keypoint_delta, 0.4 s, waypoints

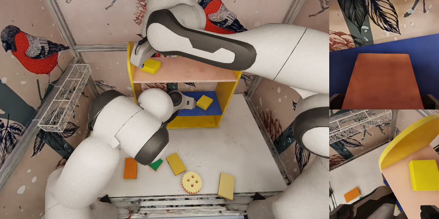R -71 352 552, -30 94 16, 49 0 87, 77. L 79 730 669, 15 77 63, 97 0 -24, 76. Camera 894, -1 77 64, 100 1 0

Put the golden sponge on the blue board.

R500500500498500496502500504 L482464422504500499495500502
